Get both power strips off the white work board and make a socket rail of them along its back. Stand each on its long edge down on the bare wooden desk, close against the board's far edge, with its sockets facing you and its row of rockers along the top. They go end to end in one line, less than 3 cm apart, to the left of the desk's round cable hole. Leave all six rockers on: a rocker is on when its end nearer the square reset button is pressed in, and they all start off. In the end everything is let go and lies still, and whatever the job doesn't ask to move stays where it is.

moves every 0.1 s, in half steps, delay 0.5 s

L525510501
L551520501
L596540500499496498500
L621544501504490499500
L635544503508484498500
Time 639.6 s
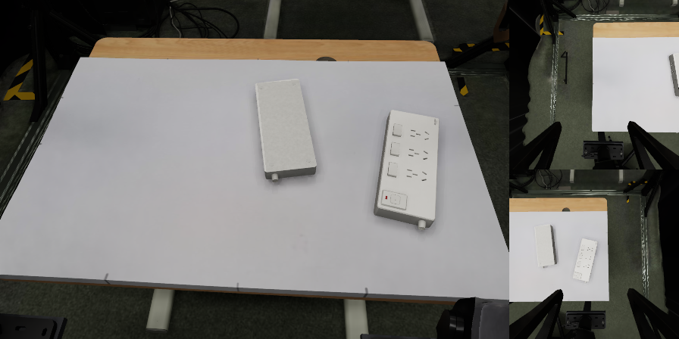C555 R574565334505588548600499493092 L397566348503589545600500493092

L632542508511476497500
L628544516511472497500
L629552519510470497500
L631560525508470498500
L632564523508472498500
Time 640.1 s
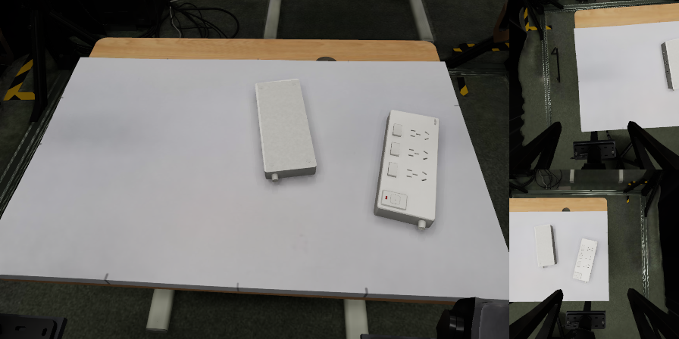C555 R574565334505588548600499493092 L419576346507592539599499485092

L634562522509474495500
L638558521509476495500
L643552524510478493500
L648544526514478490500
L647546524512480490500
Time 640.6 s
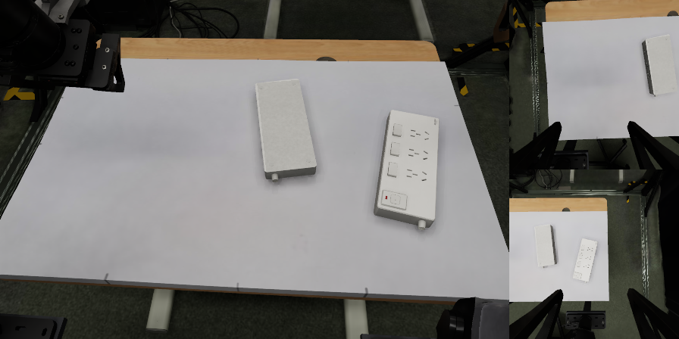C555 R574565334505588548600499493092 L450589345504592539600500491092

L646552521510482493500
L644560519508482493500
L638566515509484495500
L619564512507486496500
L599562510506488498500
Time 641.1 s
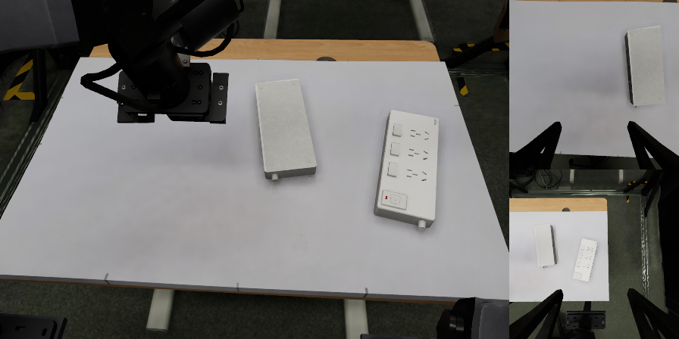C555 R574565334505588548600499493092 L479605346502592539600499497092

L561550509506488500500
L533542507505490503500
L508524506506492505500
L502508508506494505500
L502500506506496505500
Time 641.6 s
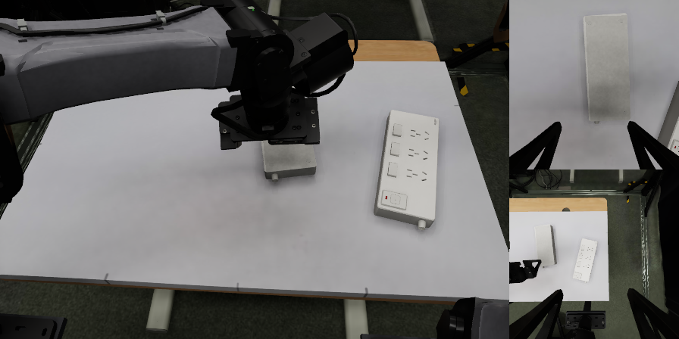C555 R574565334505588548600499493092 L508620348504592540600494502092

L502498506506496505500
L497504503506498507500
L492508502504498507500
L494508500504498507500
L494506500
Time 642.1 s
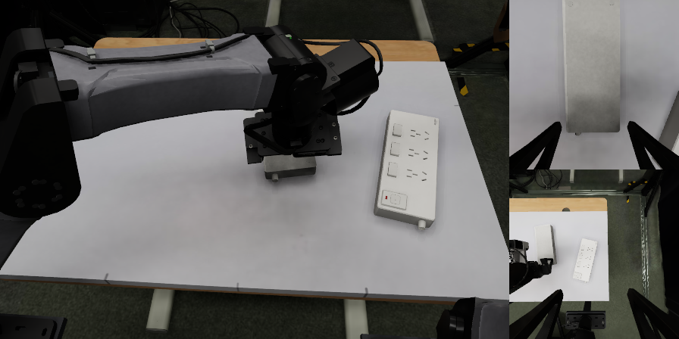C555 R574565334505588548600499493092 L513625348504592540600493506092

L496504499
L496498499
L496496499
L496496499
L496498499
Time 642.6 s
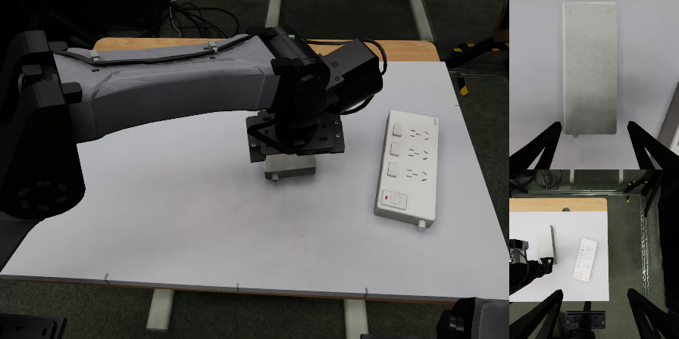C555 R574565334505588548600499493092 L513626349502590543600494506092

L498498499
hold
hold
hold
L501500502
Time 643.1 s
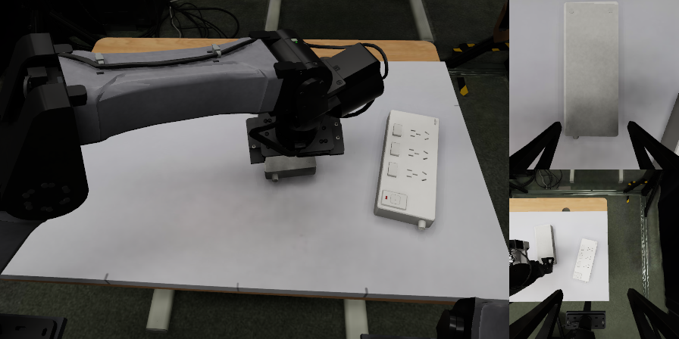C555 R574565334505588548600499493092 L513626349501590543600495507092

L499504502499502498500
L499508502
L499510502
L499522502
L499530502
L501530502
L506526505
L508524506
L508526506
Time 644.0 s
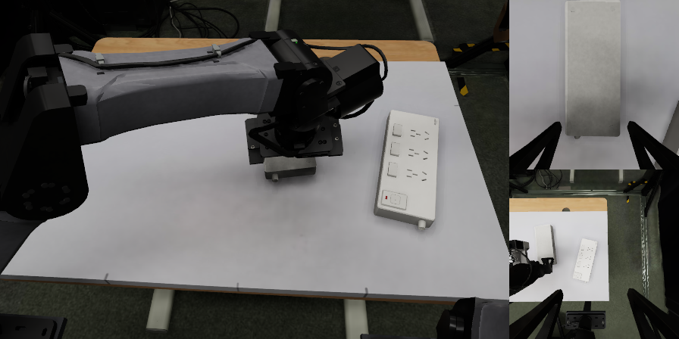C555 R574565334505588548600499493092 L512627348500590543600497507092

L507528504
L506530505
L506526505
L505524503
L505520503
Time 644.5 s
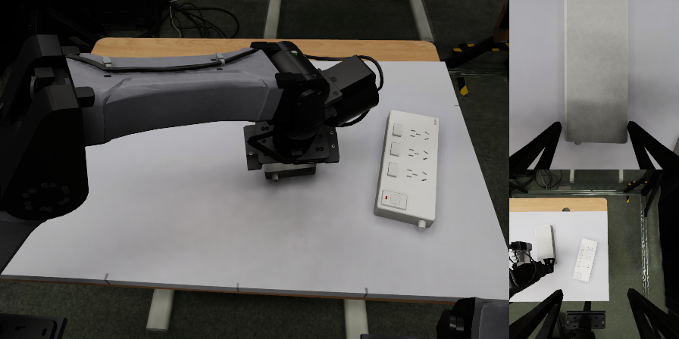C555 R574565334505588548600499493092 L512630348500591542600497507092

L503520503
L501520504
L501520504
L502514501
L504506501
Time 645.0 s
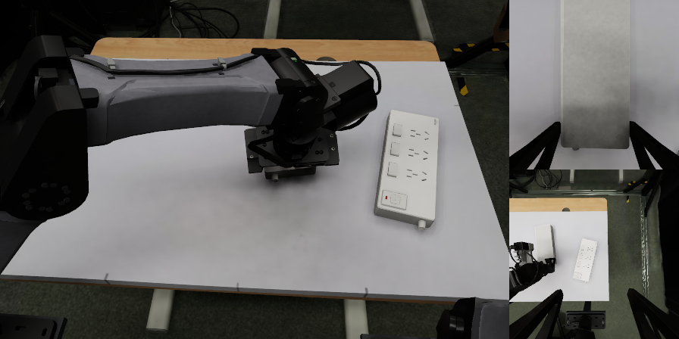C555 R574565334505588548600499493092 L512632348500590543600496507092

L504504499
hold
hold
hold
hold
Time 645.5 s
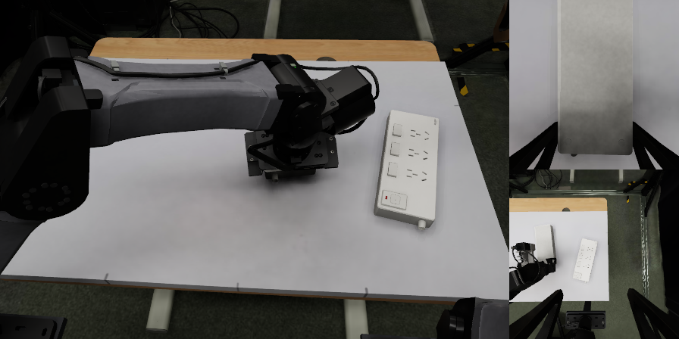C555 R574565334505588548600499493092 L512634349501590543600496507092

L499500498498500501460
L499500498498500501460
L499500498498500501460
L499500498498500501460
L499500498498500501460
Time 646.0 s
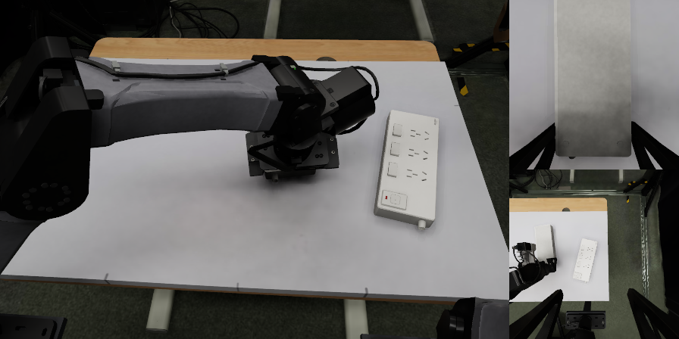C555 R574565334505588548600499493092 L512634349502590543600495506092

R487504500506490498464 L499486496
R475508501513480496464 L497472497498502499490
R450516500525462492481 L487448491493508492490
R427512501539444490500 L477424486487516485490
R414504507549434489500 L463406480483522478490
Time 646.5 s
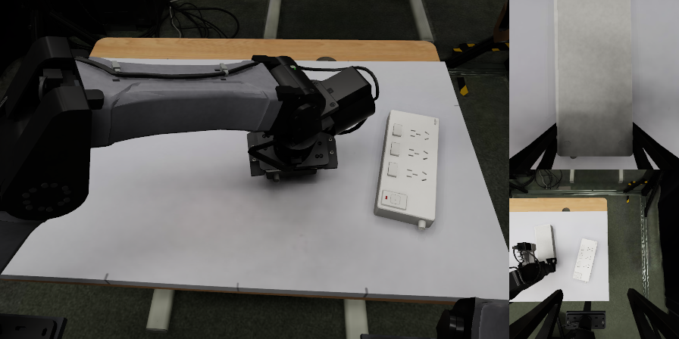C555 R574565334505588548600499493092 L512634349502590543600495506088

R412498514553430488500 L461392481482524468490
R411498523555428488500 L464394486482524462490
R409500523555426488500 L474396491487526456490
R406498522557426487500 L482400495490526453490
R404494521559424486500 L484402496490528453490
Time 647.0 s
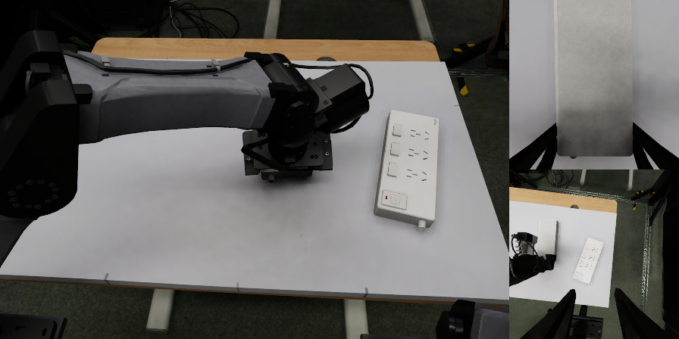C555 R566572332497583556599495512056 L508632346504593537600496500088

R401492517559424488500 L486404496492530452490
R402492515559424488500 L489406497492530452490
R399492512559424488500 L486410496493532450490
R398492510560424490500 L488410493493532450490
R396492508560424490500 L485412492493532450490
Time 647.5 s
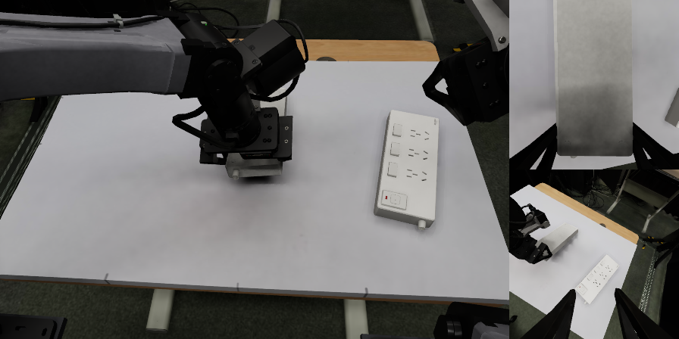C555 R550578334475568569585481549056 L496622341521596518598481490088

R397492504562426492500 L486414489493534450490
R395494505560424492500 L484416488493536450490
R395502505558426491500 L479416485493536450490
R392502503558426493500 L476416482491536450490
R392510501558426491500 L475418478491536450490
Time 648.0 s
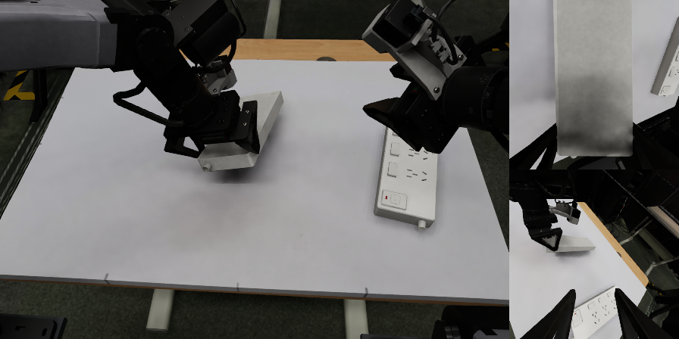C555 R532584336447552567555460573056 L487617340539592501591462482088

R389512498558426493500 L474420475491536448490
R385506499561426494500 L475422472489536449490
R387508499555432496500 L479428473489534451490
R392504501551440497500 L485434477491532455490
R412482506545456503500 L495442483492528459490
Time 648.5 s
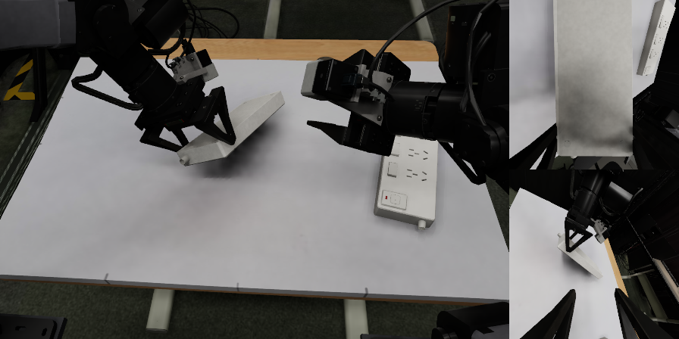C555 R512589337423540550517438576056 L480613340555582483578443476088

R428470511538470507500 L502444487495522462490
R456468507526482509500 L507446489496514468490
R474470504517488507500 L512444492498508473490
R486472502512492507500 L516446497501504475490
R490474501510492505500 L517448501499502477490
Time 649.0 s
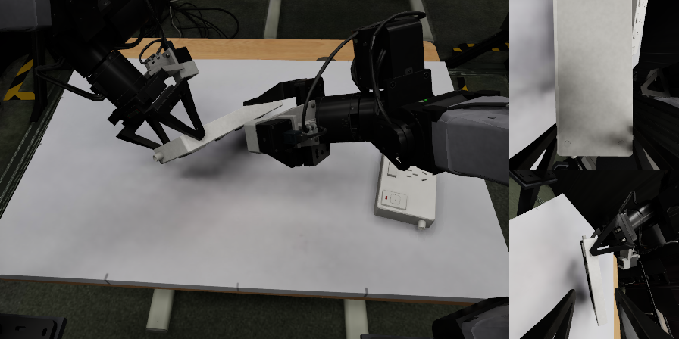C555 R491598336411537526485422561056 L472609338563570467563429470088

R489478499507492504500 L517450501500502479490
R489478499507492504500 L515452502500502479490
R491482498506494505500 L515458500499500482490
R494492495501494502500 L510468497497500484490
R497498497 L507478496497500490490
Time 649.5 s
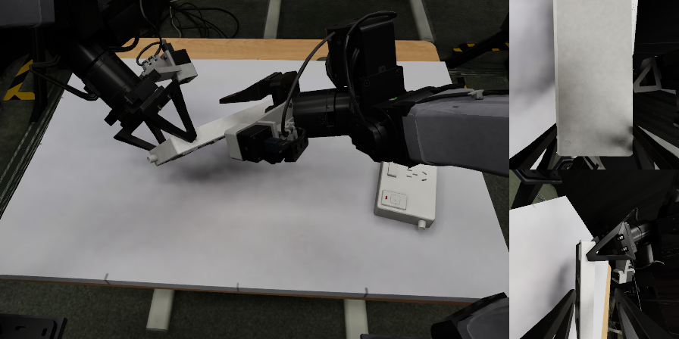C555 R487597337409534524483417553056 L471608336565567463558425467088

L505482496500500492490
R499506498 L504488499
R501508498 L502492499
R501506498 L500496500
R501506498
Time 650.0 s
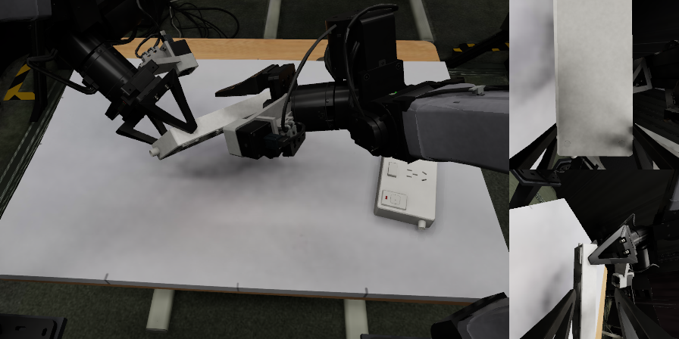C555 R485594337408531522483415549056 L473604337569561462552421468088

R501506498
R501504498
hold
hold
hold
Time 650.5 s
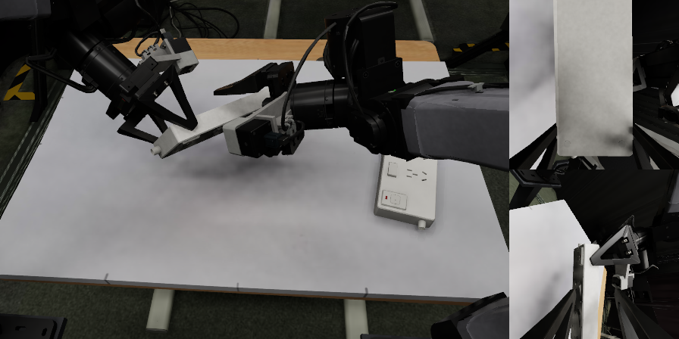C555 R485594337407531522483415549056 L474602336570560461551420469088

hold
hold
L499504502
L499504502
R495504504501500502500 L501504502
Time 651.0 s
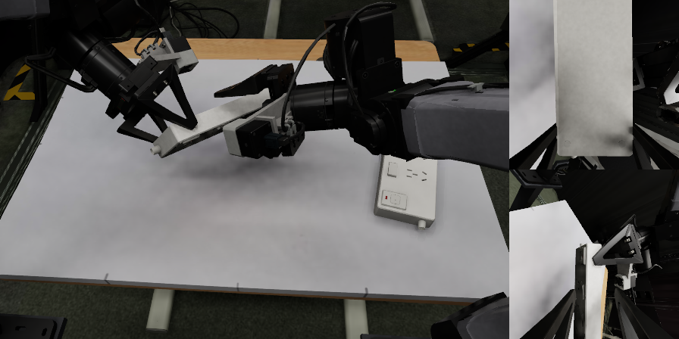C555 R485594337408531521483415550056 L474602336570560461550420468088

R489506505
R483508507501500504500
R486506510504502505500
R487502512504502507500
R488502514504504507500
R487508512502504506500
R492508509
R498506507
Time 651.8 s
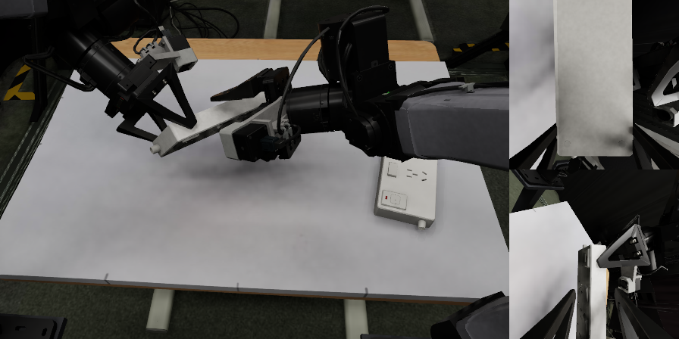C555 R483596337407531519482415550056 L474602336571560462550420468088

R502504508
R502506506
R502508506
R502508506
R504510505
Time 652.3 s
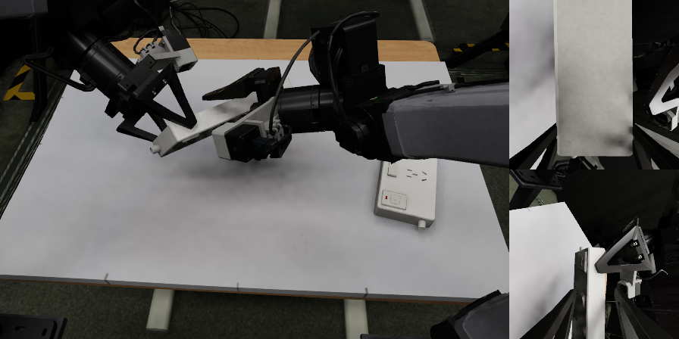C555 R481595338406528519484414548056 L474602336571560462550420468088

R503512503
R503508503
R501504504
hold
hold
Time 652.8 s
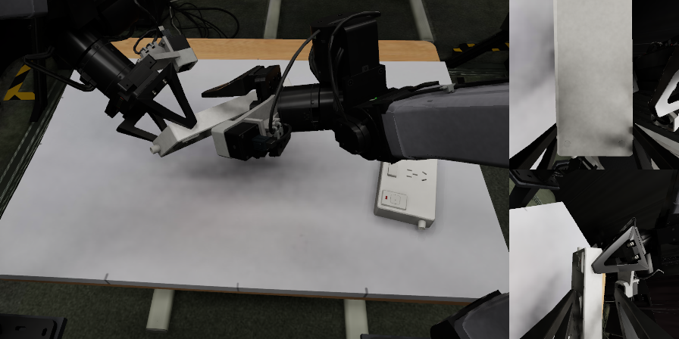C555 R481595338406527520485414548056 L474602336571560462550420468088

hold
hold
R500500500500498500460
R500500500500498500460
R500494500502498501464
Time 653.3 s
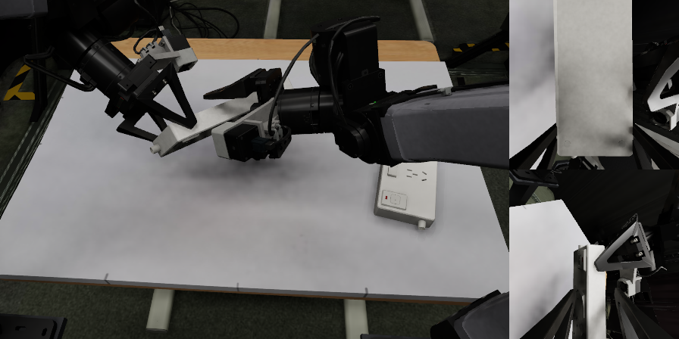C555 R481596339406528522486414549056 L474602336571560462550420468088

R500492500502498501467
R500492500502498501467
R500492500502498501467
R500492500
R499492498
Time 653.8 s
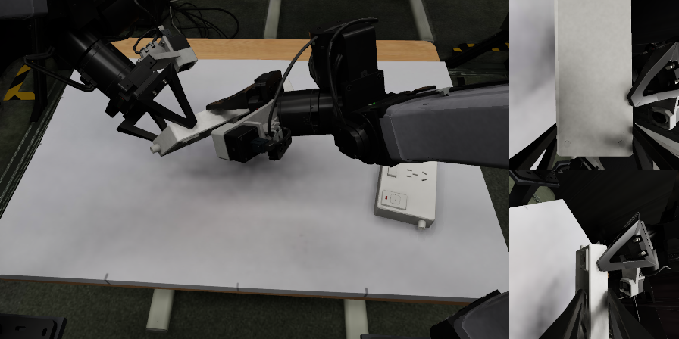C555 R481597339407529521485415550033 L473602337570560462550420467088

R498492499
R498492499
R498492499
R498492499
R498492499
R499494498
R499494498
R499494498
R498494499
R498494499
R499494498
R500494500502500501523
R500494500502500501523
R498494499502500501520
hold
R503502503
R503502503
R517508514
R531512526
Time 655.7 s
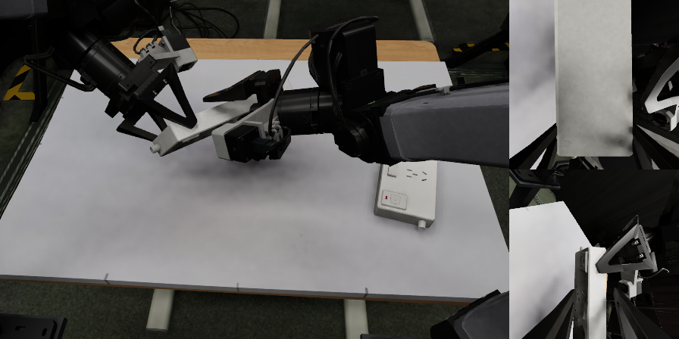C555 R481596338406528520485414549055 L473602337570560462551420468088

R539516532
R545520537499500496500
R536526529494498495500
R529530527494498495500
R520528519494500495500
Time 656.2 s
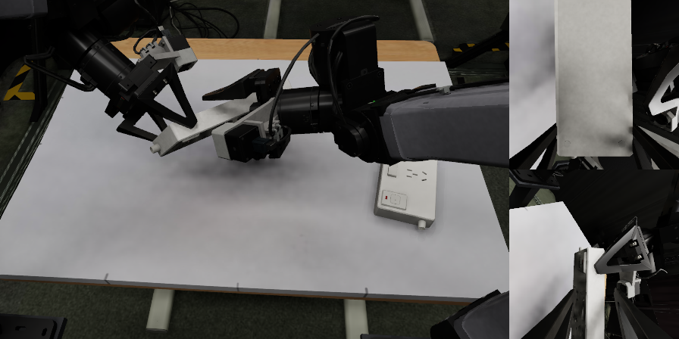C555 R482596339406527521486413548055 L473602337570560462551420468088

R511530507492498494500
R507528504490500495500
R507530504488500495500
R507530504488502495500
R507530504488502495500
